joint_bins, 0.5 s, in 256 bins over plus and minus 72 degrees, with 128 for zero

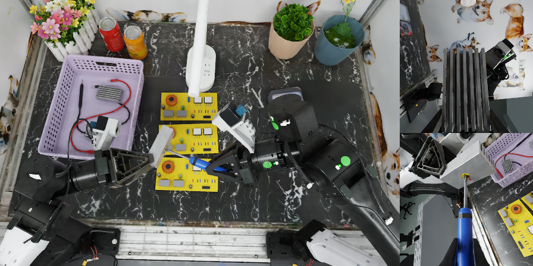R joints 36 64 72 -53 -50 6, 143 -37 317, -10 88 -47, 76 -24 -61, 17. L joints -24 33 28 7 52 -86, 152 93 314, 26 -97 4, -10 1 99, 44. Camera -2 -3 895, 35 -1 -94, 2 -100 2

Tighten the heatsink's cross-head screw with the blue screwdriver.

122 130 121 136 110 142 0 128 128 128 128 128 128 0
